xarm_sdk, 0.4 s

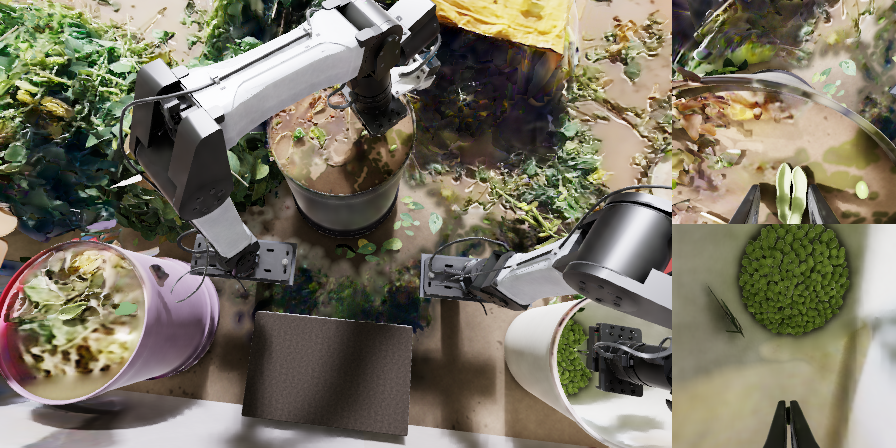R -113 -415 215, 2 6 -100, -100 6 -2, 5. L 247 -13 332, 9 -11 -99, -80 -60 0, 36. Camera -83 -1 923, 23 7 -97, 9 -99 -5
right.set_servo_cartesian([-112.8, -414.6, 214.6, -178.9, 3.7, -93.7])
right.set_gripper_position(44)
left.set_servo_cartesian([247.4, -12.8, 331.6, -179.8, -7.9, -53.3])
left.set_gripper_position(321)

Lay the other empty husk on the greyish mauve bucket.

right.set_servo_cartesian([-116.9, -424.8, 160.2, -179.6, 1.4, -93.7])
right.set_gripper_position(31)
left.set_servo_cartesian([245.3, -11.4, 326.6, -179.9, -7.4, -54.3])
left.set_gripper_position(150)
